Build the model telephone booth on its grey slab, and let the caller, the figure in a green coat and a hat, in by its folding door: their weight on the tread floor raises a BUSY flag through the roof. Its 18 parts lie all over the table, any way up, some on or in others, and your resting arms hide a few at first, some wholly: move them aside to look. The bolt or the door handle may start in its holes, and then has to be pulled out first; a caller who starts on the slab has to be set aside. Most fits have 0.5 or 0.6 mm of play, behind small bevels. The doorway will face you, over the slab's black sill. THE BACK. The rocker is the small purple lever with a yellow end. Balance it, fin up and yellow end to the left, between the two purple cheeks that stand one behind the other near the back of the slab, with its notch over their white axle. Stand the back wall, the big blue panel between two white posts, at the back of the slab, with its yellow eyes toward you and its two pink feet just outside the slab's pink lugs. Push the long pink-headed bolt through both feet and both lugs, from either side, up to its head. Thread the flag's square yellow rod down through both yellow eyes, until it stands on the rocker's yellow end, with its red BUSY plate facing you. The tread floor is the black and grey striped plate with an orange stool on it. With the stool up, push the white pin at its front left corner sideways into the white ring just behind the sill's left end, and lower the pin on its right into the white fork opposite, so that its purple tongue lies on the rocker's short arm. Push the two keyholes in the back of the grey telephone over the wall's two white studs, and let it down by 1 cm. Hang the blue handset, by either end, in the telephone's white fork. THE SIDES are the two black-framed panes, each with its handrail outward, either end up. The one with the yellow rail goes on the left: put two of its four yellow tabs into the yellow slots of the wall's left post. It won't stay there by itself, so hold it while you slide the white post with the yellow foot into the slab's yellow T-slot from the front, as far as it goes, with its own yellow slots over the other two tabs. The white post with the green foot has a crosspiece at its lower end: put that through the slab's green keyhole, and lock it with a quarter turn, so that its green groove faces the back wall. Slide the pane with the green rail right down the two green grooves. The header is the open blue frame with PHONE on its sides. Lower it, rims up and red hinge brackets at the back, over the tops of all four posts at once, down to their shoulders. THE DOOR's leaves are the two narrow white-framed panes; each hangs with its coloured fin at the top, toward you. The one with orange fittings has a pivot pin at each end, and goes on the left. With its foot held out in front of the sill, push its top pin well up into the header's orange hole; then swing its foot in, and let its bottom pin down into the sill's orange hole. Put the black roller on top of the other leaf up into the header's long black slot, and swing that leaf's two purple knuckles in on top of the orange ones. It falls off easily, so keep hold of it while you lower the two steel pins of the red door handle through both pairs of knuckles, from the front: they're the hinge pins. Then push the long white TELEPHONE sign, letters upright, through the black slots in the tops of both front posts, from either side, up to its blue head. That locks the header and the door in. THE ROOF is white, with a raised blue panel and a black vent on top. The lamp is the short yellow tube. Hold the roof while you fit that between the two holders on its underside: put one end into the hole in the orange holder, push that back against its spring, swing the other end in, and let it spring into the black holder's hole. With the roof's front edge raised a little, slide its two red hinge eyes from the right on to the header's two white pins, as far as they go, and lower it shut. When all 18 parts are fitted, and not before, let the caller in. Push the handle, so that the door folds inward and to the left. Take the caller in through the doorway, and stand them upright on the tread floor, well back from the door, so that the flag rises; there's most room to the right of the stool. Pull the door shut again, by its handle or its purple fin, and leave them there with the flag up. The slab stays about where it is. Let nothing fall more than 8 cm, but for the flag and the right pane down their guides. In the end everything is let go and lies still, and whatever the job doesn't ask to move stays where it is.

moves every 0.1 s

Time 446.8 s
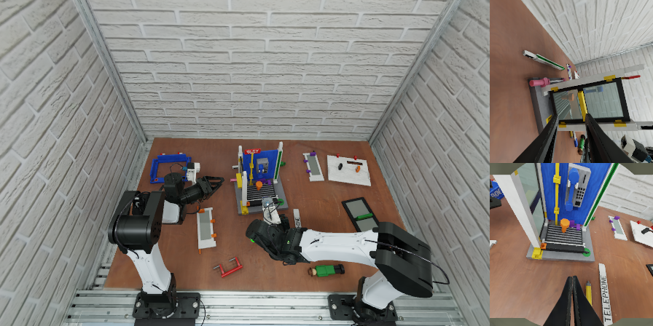C551 R529694352498554584597480515000 L481693384581517557532407483037

R530472504493503498500 L497503509506505511500
R532476505491502497500 L497504512507506512500
R537474507491503496500 L497502516509507513500
R539469509491502497500 L498503519510507514500
R538469508491501498500 L500509518508508514500
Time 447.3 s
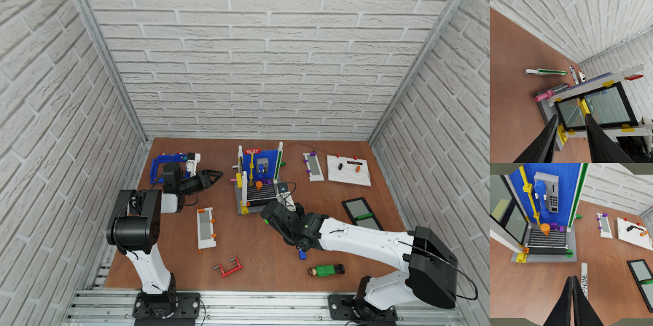C551 R540685356504562578597480511000 L480690391581521555544417467037

R538473507490501497500 L501514517506509514500
R539475506490501498500 L503519518505509514500
R539475504490500498500 L504522517505510514500
R540476503490500499500 L505522516505510513500
R541475499491500500500 L507522515505511512500
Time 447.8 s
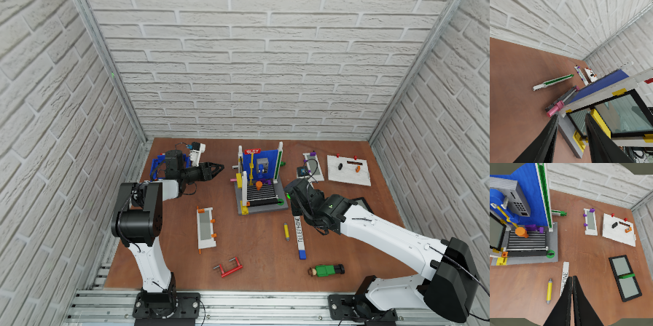C551 R556677361509570571598480508000 L479690400581528551554432451037

R541475496491499501500 L508521514505512512500
R541476493491499501500 L508521514505512512500
R541476490491499502500 L509521513506513512500
R540476487491499502500 L512522511506514512500
R538478484491499503500 L513524509505514511500
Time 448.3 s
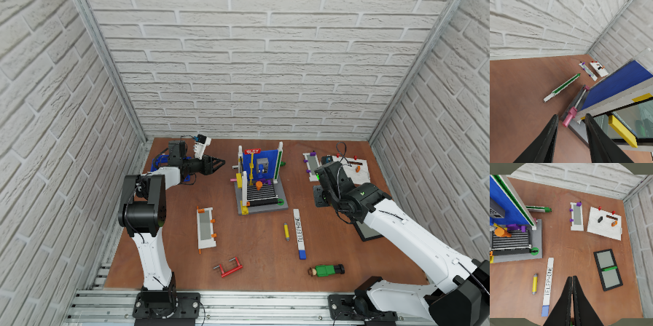C551 R571671362510576564598483505000 L480691408582533547557447437037

R537478481491499504500 L515525508504514510500
R537479478491499505500 L515525507504514510500
R536479477492499506500 L515525506504514509500
R534479474493499507500 L515525506505515509500
R533478472495500508500 L516526505505515510500
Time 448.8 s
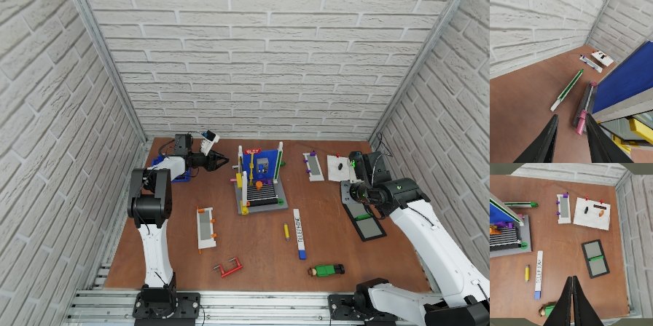C551 R589663357508583555600490500000 L483694415583539539552467422037

R528479473496500507500 L515526504504514509500
R526478472498501507500 L517527503505516509500
R525477472499502508500 L518529504506518510500
R526477476502505506500 L520531505507519510500
R526476480504507504500 L521533503507519510500
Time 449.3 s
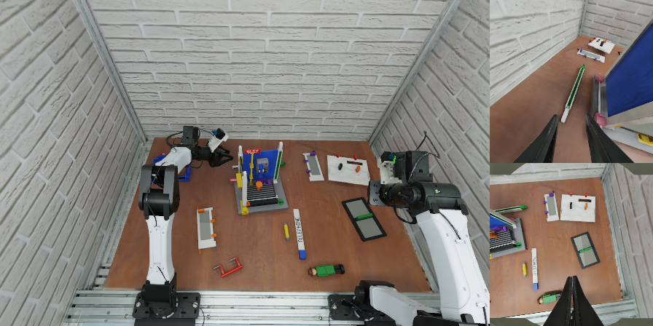C551 R604657351508584553599498489000 L488697421584544530539488409037

R513482485504503502500 L520533500505517508500
R504487489503500502500 L519533500504515507500
R497491492502498501500 L517531501502511505500
R496492493 L516529502501508504500
R497492493 L517531502499506502500
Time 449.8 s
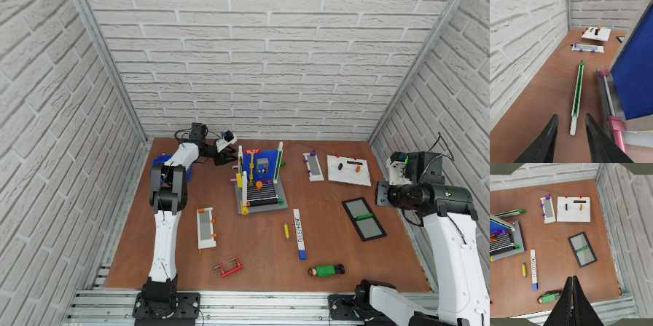C551 R606655349508584554599499486000 L494702425585546524526503403037

R497491493 L518531502498504502500
R497492494 L517533502496503501500
R498494496 L513530500495502501500
R499498498 L511527500495501501500
L509526498495500501500
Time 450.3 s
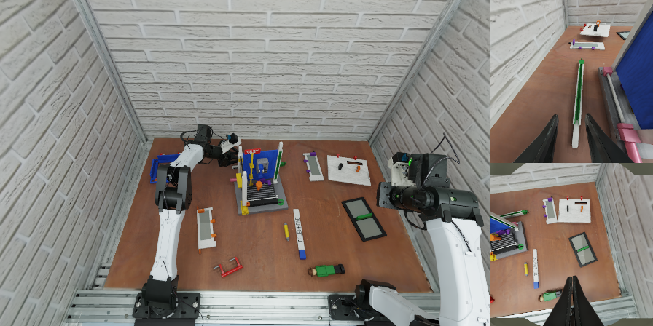C551 R606653347507583556599500487000 L498706427586547522523505403037

L510525498495500501500
L511527497494500501500
L511531495492500501500
L511533495491500501500
L508530495491500501500
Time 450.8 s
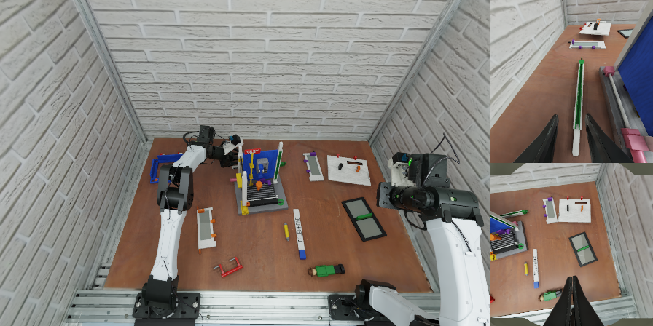C551 R606653347507583556599500487000 L500708427586547522522506403037

L506526496492500501500
L505521496493499500500
L505519496493499500500
L505520495493500500500
L505521494492500501500
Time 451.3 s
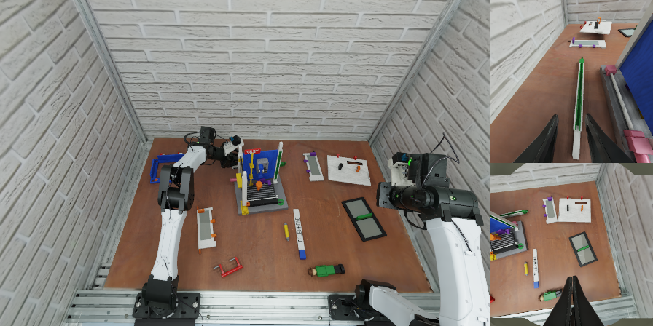C551 R606653347507583556599500487000 L500710427586547522522505403037

L504520494493500501500
L503515495494500501500
L501506498497500500500
hold
L499497501
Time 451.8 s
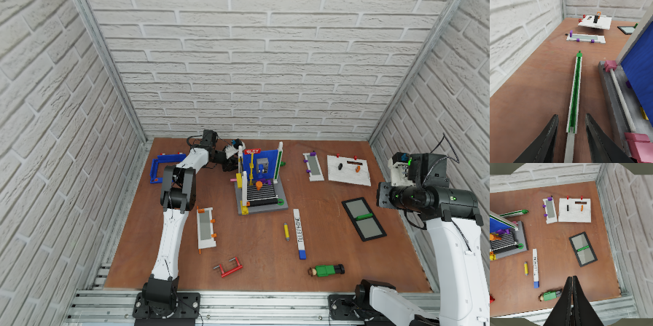C551 R606653347507583556599500487000 L501715425585549519522499402037

L499497501
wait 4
L507504503501499499500
L513509506501498499500
L517514505
L518521502499499500500
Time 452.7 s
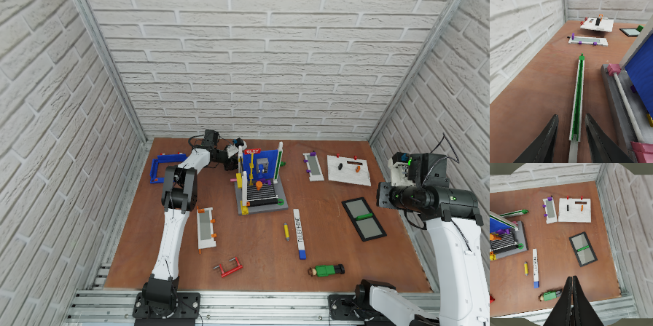C551 R606653347507583556599500487000 L504715427586547520523500403037

L515522500
L510520499
L507515501499499501500
L505511501
L505513500
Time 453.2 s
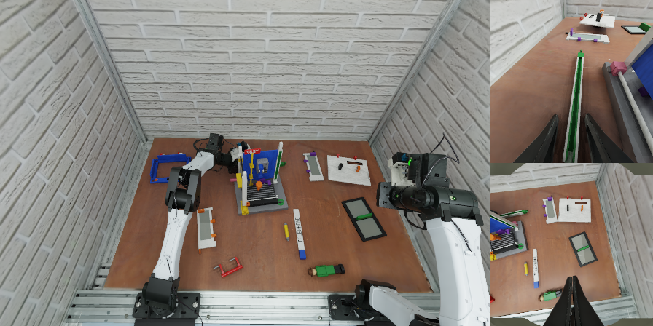C551 R606653347507583556599500487000 L508720426586548519523498403037

L506514501
L507513501
L507513501
L506509502
L504507502
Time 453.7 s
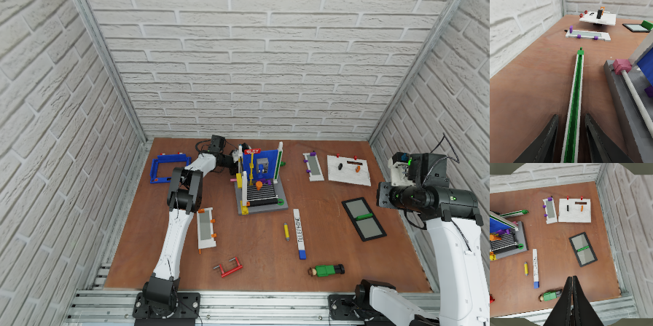C551 R606653347507583556599500487000 L509722426586548519523498403037

L503507501
L503507501
L503507501
L502507500
L501507499499500502470
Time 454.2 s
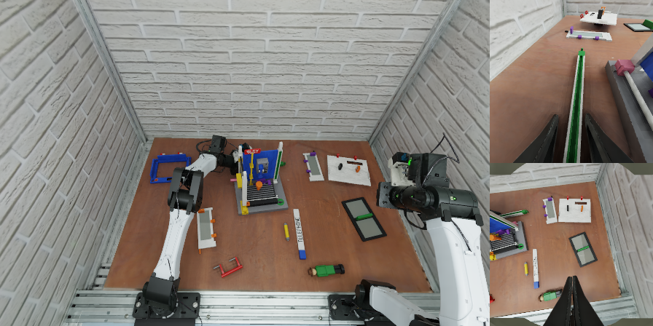C551 R606653347507583556599500487000 L510722427586547520523499403029

L500506499498500502470
L500506498498500501486
L500506495497501501492
L499506495497501501492
L499506495497501501492
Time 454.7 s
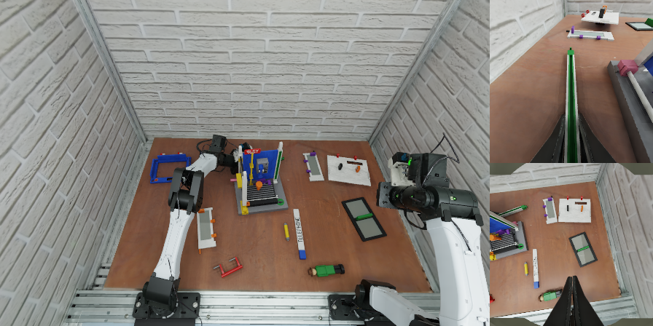C551 R606653347507583556599500487000 L510722428585548521524500403016

L500505496
L499505496
L499505496
L499505497
L499505497
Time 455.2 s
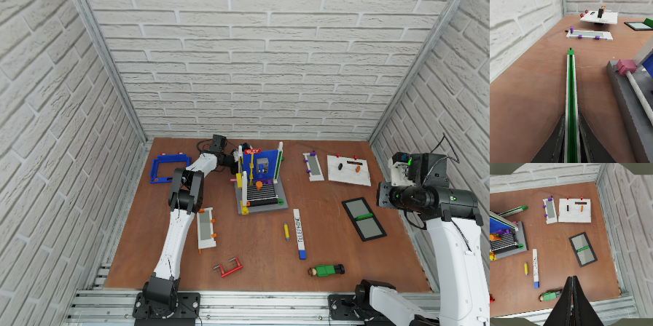C551 R606653347507583556599500487000 L510722427585548520523500403016

L499505498
L499505498
L499505499
L499505499
L499505499
L499504499
L499504499
R495497514505494501536 L499497497497499501490
R489493528510488501536 L498491495496499501490
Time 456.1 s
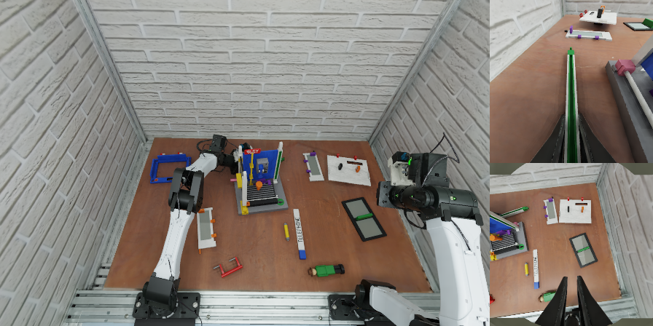C551 R605652349506582558599500489024 L510722427586548519522499403016

R488494528510488500523 L498490495496499501490
R484498533512485500500 L499481496497498501490
R481502536513482500500 L500471497499498501490
R481504531510483500500 L500470498
R477504534511481500500 L503459501504499501490
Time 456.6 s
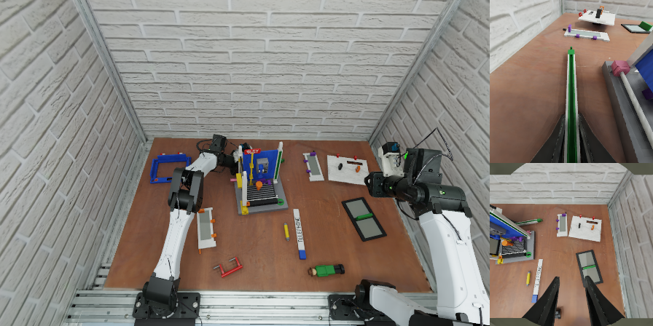C551 R601652361496573568600501505035 L510722425585549517522494403016

R474504537513478499500 L507448505508499501490
R477505529511482499500 L507449507510499501490
R475506529512480499500 L510438510513499500490
R472505530514478499500 L512429513516499499490
R476504524512482499500 L510431514516499498490
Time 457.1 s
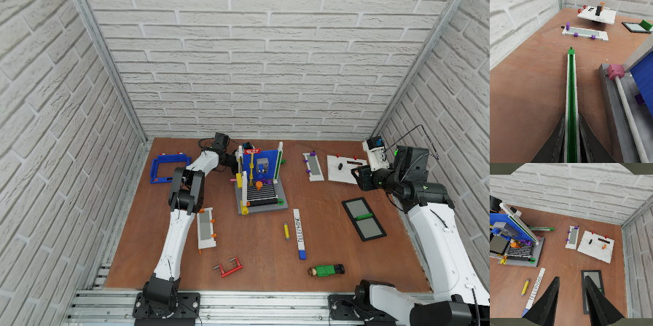C551 R594654372481564574596498526035 L512720424583554516523493403016

R473506524513481498500 L511419516516498496490
R480502515510486499500 L509421517516498495490
R485501510507489499500 L507422518517499494490
R491500505504494500500 L506424518518499494490
R493502502502496500500 L505425519519500493490
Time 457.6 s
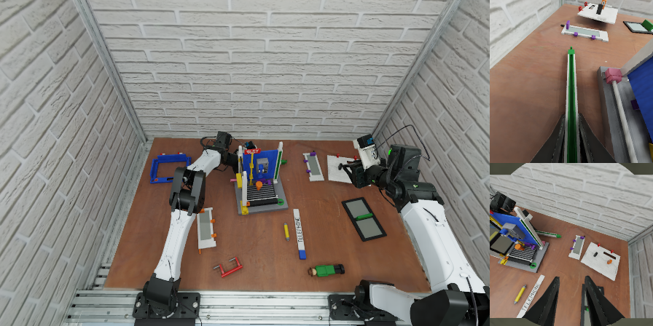C551 R589654377473557577593494537035 L513719423581556516525492403016

R494504500501497500500 L505425519519500493490
R495505499500497500500 L505425519519500493490
R496505499 L506427518519501493490
R488506508504491499500 L508419518518499493490
R479508514509485498500 L507418515512496492490
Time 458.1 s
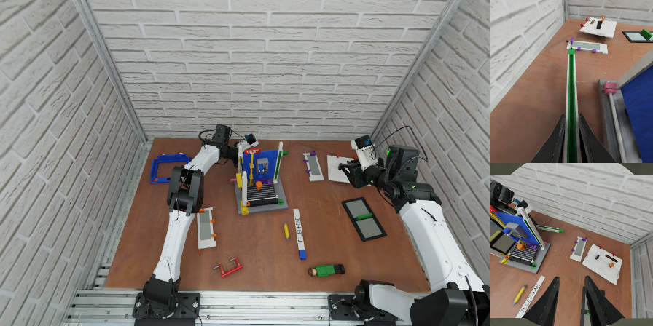C551 R587656378469556577590493542035 L513705426582552523527500404016

R472511519513480498500 L504424511505493493490
R479505514511485498500 L503449506501494494490
R479499513515484498500 L498461503495492495490
R477495513518483498500 L494466501489489494490
R473500511519481497500 L493459500491490494490
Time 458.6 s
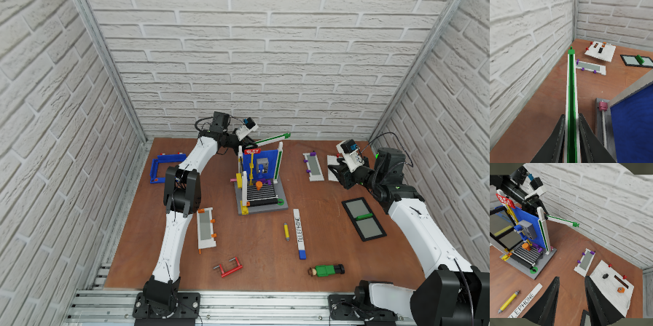C551 R578661383453546576579484559035 L514688428583548529535494407016

R472503509518480497500 L493447500496491493490
R478499506516484497500 L494446500500494494490
R479496504517484497500 L494442500505496494490
R478497502518484497500 L493444499507498494490
R481499500515486498500 L493457498506499495490
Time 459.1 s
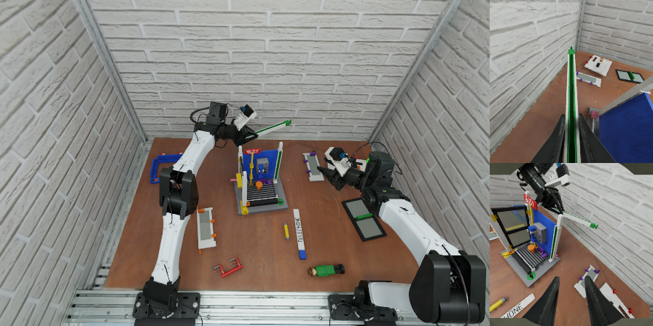C551 R570663384439534571564469570035 L513672427584543533541491409016

R480502497515485498500 L492455495501498493490
R479502495517484497500 L493451492496496491490
R483500496514487498500 L494459493496497492490
R482503494514487498500 L498460489493495492490
R482503492516486498500 L502465486488493491490
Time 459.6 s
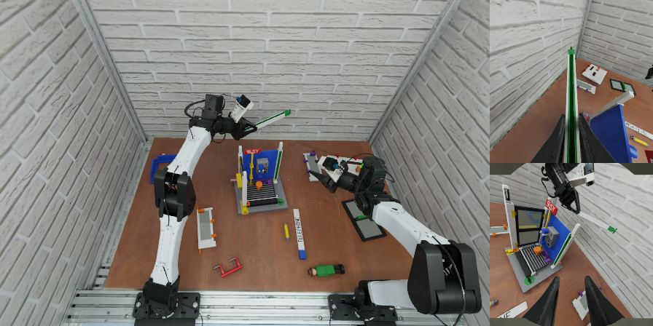C551 R563665383427524564551455574035 L512660425585539536545482413016

R480508488515485497500 L507473484484491491490
R481510487514486497500 L509480484481490492490
R486507489512489498500 L513488483478490493490
R489505492511492499500 L515492483476489493490
R486506500508495499500 L515488481475488492490
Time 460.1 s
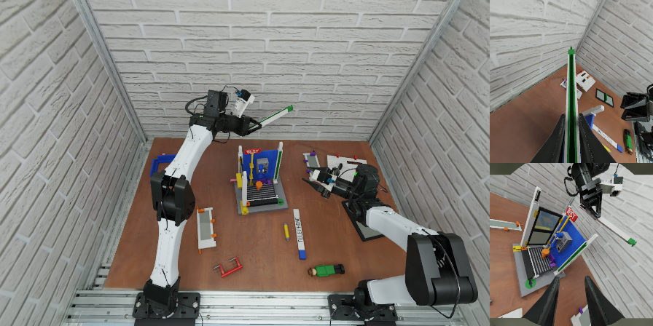C551 R556669379419517556538443573035 L517653419585540535551456426016

R480508506506497499500 L514480479476487491490
R479510508502498500500 L512468479481488490490
R483510509499500500500 L511460479486489490490
R487508511497501500500 L510456481490490490490
R493503510497502500500 L506470488494493493490
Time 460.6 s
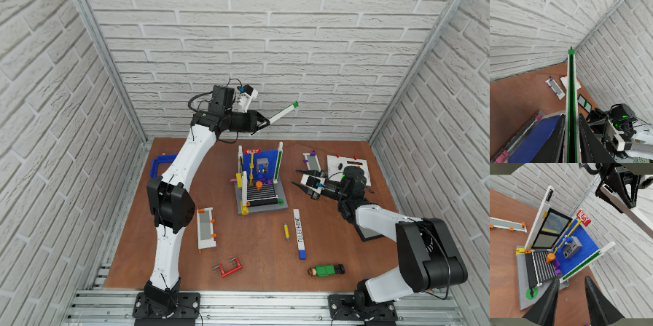C551 R548674379415517550532441575035 L522640409585538536553436444016

R498499510498503501500 L507471490496494493490
R502497509498504501500 L509470490498493493490
R502497508498504501500 L512463488499493492490
R502498508498503501500 L511463488502494493490
R502497508498503501500 L512461485502494491490
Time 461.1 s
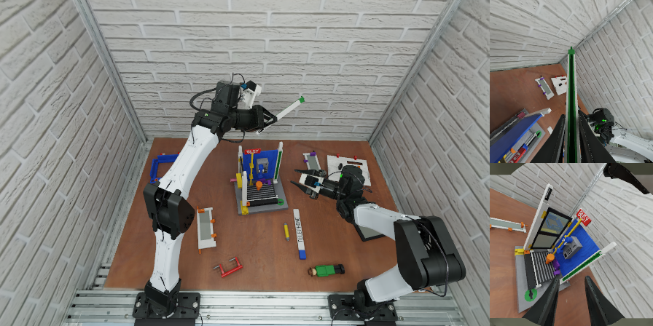C551 R547674380416517551533441574035 L527631403586535538551428452016

R502498507498503501500 L513461483500493490490
R501499504 L516461480498492489490
R501501502 L513470487499494491490
L511481487494493492490
L509493487487492492490
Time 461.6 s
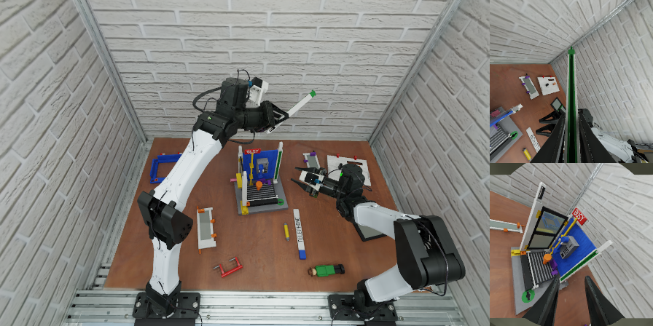C551 R548673381417517553535443574035 L533620393587530539545420461016

L508506487481492494490
L506512488479491495490
L503517491478491496490
L499524493476490497490
L497526496476489498490
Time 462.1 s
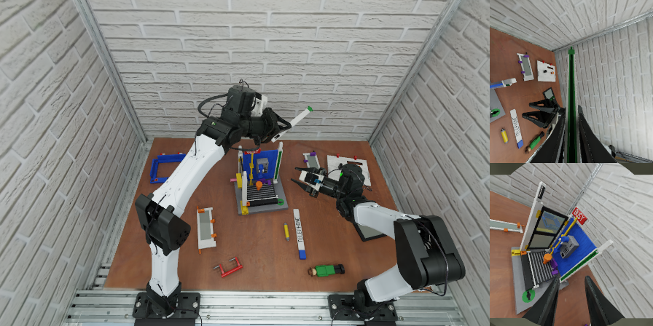C551 R548674381417517553535443574035 L535626387585538537544411490016

L497527496476489498490
L497524496478489499490
L497522495480490499490
L497519495483490499490
L496519495484490499490
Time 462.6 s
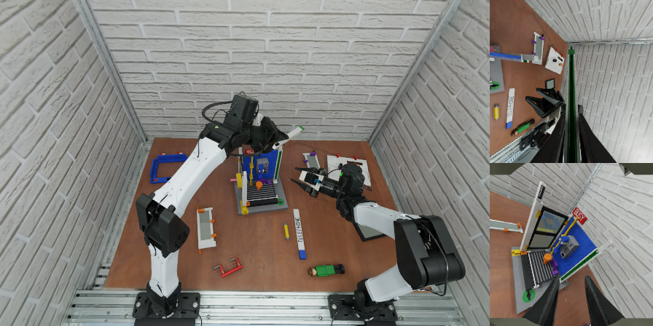C551 R548674381417518553535443574035 L535636385581548534543412521016

L496518495485491500490
L496517496486491500490
L496517496486491500490
L496519495486491500490
L497519494486491501490
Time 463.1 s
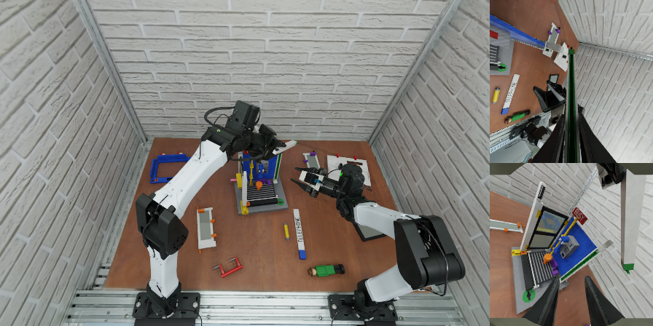C551 R548674381417518553535443574035 L534643382578555531540419543016

L496518493486491501490
L496517493487491501490
L496518493487491502490
L496518494488492502490
L497518494489493502490
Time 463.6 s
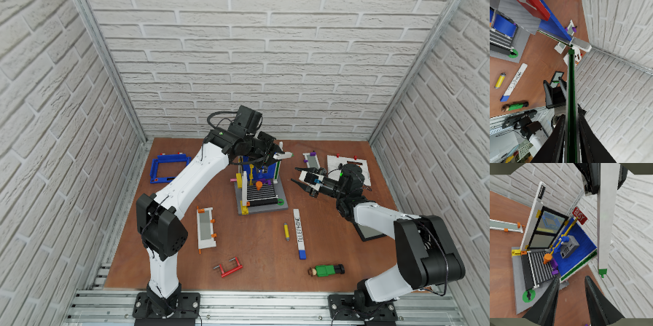C551 R548674381417518553535443574035 L533648379575561528536429560016

L497519493490493503490
L497518493491494503490
L498516493492495503490
L498514493493495503490
L498511496496496502490
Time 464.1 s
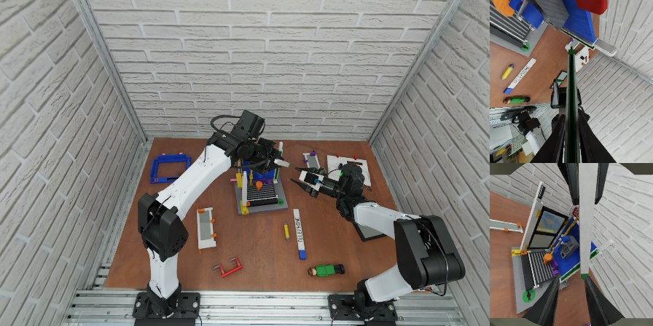C551 R548674381417518553535443574035 L533653376572566524534437570016

L498512496496497502490
L498511496496497502490
L498511496496497502490
L499512495496498503490
L499513495496498503490
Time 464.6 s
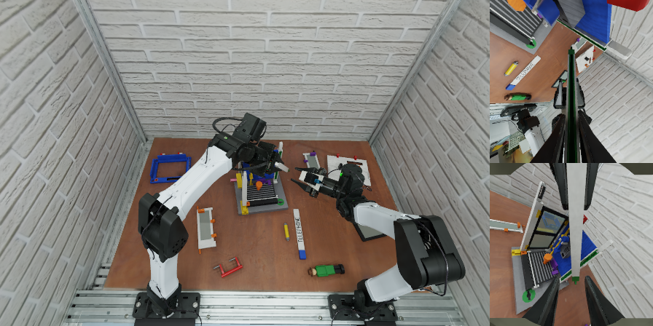C551 R548674381417518553535443574035 L533655374570567522533441574016

L499512496497498503490
L499511498498499503490
L498510499499499503490
L498509500
L499508501
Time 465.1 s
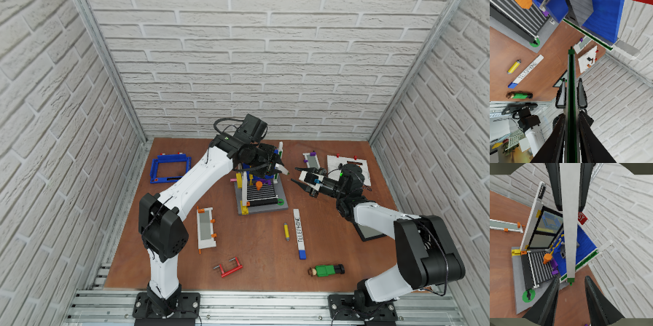C551 R548674381417518553535443574035 L533656373570569521533444576016

L499508501
L499508501
L499507501
L499505502
L500502502
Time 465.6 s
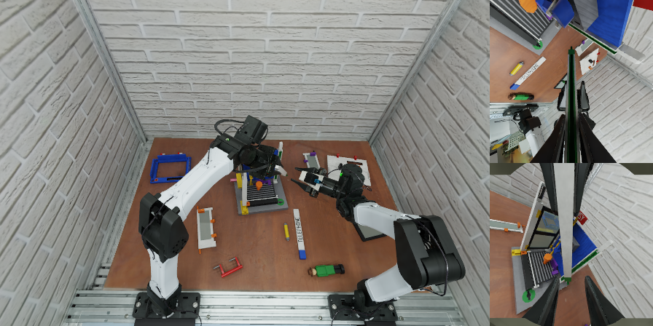C551 R548674381417518552535443574035 L533658373568570521534445577016

hold
hold
L501499501
L501498501
hold
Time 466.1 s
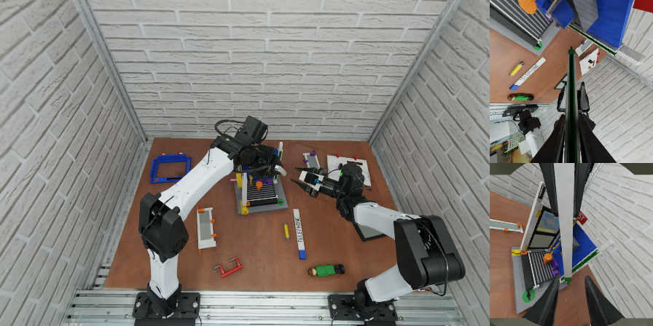C551 R548674381417518552535443574035 L533659373568570521533445576016

hold
hold
R495503502
R490507504499499500500
R487508506
R488506508
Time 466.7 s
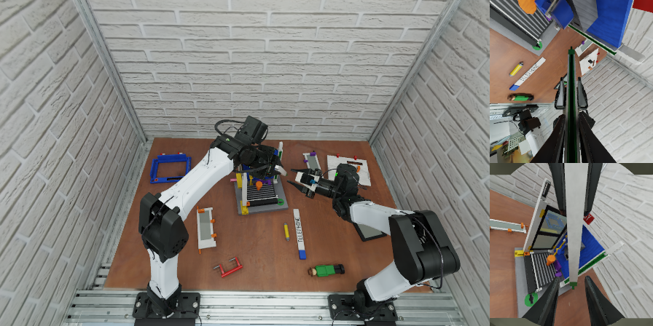C551 R544677381415519549532444577035 L533659373568570521534445576016

R493501508501501501500
R495499508
R496498508501503501500
R495499507
R495498508500503501500
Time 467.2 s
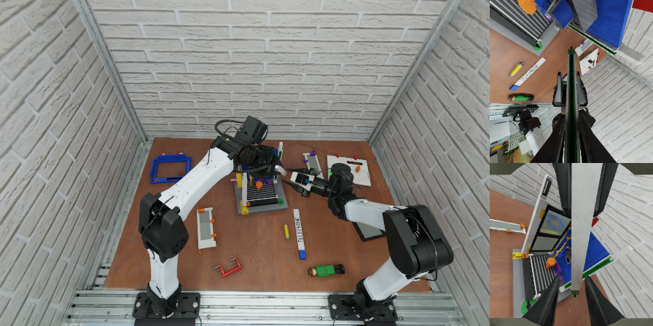C551 R541678383415519549531443576035 L533658373568570521534445576016

R496499509499503501500
R496499509499503501500
R498499507499503501500
R500500505499503501500
R502499504499503501500
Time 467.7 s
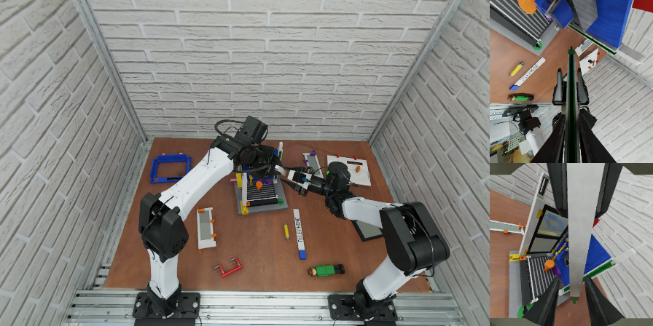C551 R539678384415519549531444576035 L533658373568570521534445576016

R502499504500503501500
R502499504500503501500
R502499504500503501500
R502500503499502501471
R501501501499501501471
R501501500499501501486
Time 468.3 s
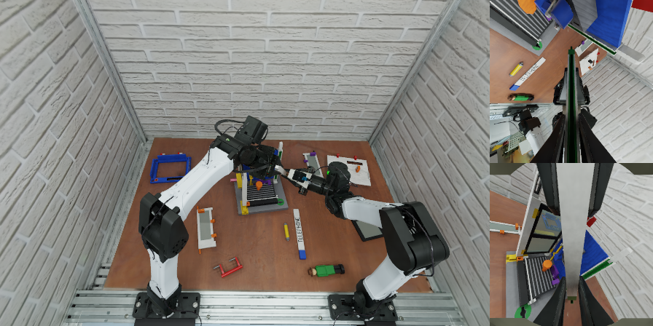C551 R539677385416518550533444576016 L533658373568570521534445576016

R501501500499500500492
R501501500499500500492
R501501499499500500492
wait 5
L500500500500500499522
L500500500500500499522
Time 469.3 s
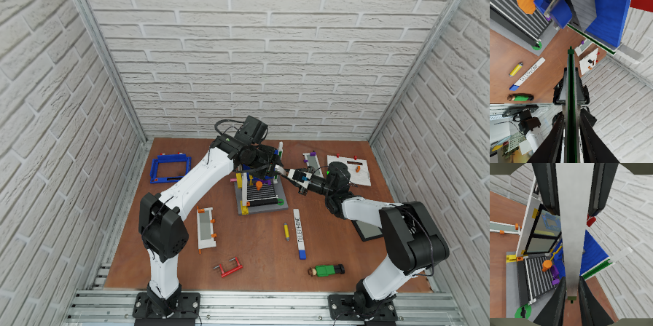C551 R539677385416518550534444576016 L533658373568570521534444576028

L500500500500500500516
L499502499
L498503498
L498504498
L498504498
L498504498
L492498496
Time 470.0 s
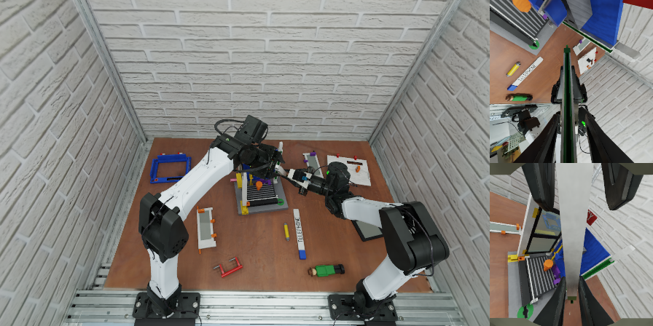C551 R539678385416519550534445577016 L533657374569569522533443575036

L486492494
L480485493
L477478491
R500498500 L477476494
R500498500 L479478494
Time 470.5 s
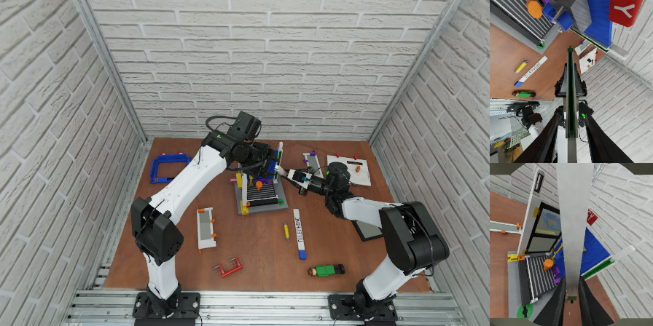C551 R539678385416519550533445576016 L528652371568570522533444576036

L487487495
R500498500 L492494496
R500498500 L496498498
R499498500 L497498500
L497498501
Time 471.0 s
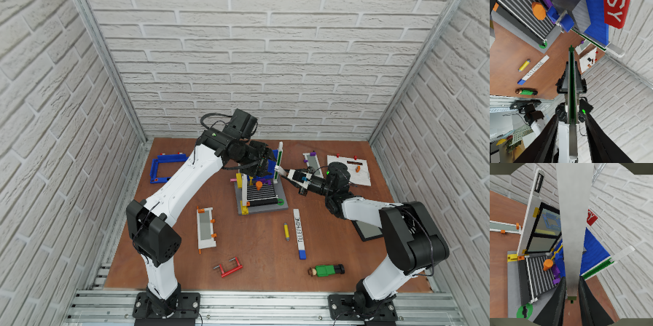C551 R539678385416519550533444576016 L526650370568570521534445576036

L497497501
L498498501
L498498501
hold
hold
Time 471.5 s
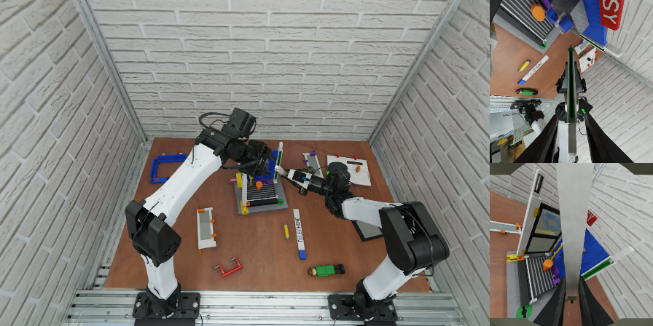C551 R539678385416518550533444576016 L525650370568570521534444576036

hold
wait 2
R504511492494496496490 L502497499507504502500
R508523483489491491490 L503495498514509504500
R514525473483486489490 L504491495520513505540
R520520468480483489490 L505488495524514505540
